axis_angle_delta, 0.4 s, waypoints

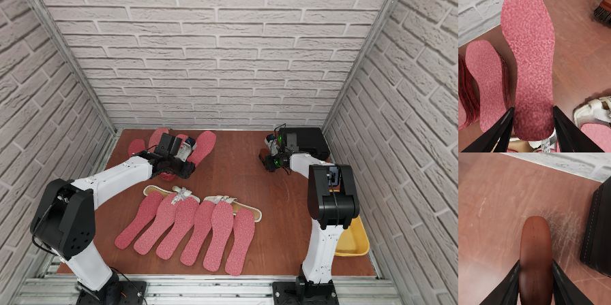R 512 -252 51, 57 23 -79, 37 -93 0, 43. L 427 111 119, 53 -24 -81, -51 -85 -8, 56. Camera -52 -57 802, 63 -1 -78, 0 -100 1

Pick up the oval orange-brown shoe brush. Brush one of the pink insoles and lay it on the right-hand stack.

right position: 0.0 0.0 0.0; rotation: -0.14 0.95 -0.28 0.3; gripper: 2.8
left position: 1.5 5.2 -0.4; rotation: 0.09 0.03 1.00 7.0; gripper: 4.5
